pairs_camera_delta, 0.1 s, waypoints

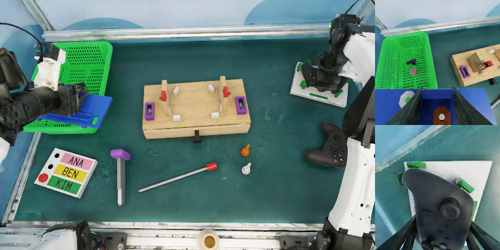R 470 -157 808, 26 26 93, -30 94 -18, 74. L -283 -85 583, 19 -33 93, 98 16 -14, 52. Camera 708, -5 -47 -88

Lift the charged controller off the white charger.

R: position x=-2 y=-15 z=-31 rotation rx=-0.2 ry=+0.1 rz=-0.3 grip=-9 | L: position x=+0 y=+0 z=+0 rotation rx=+0.3 ry=-0.4 rz=-0.2 grip=-6
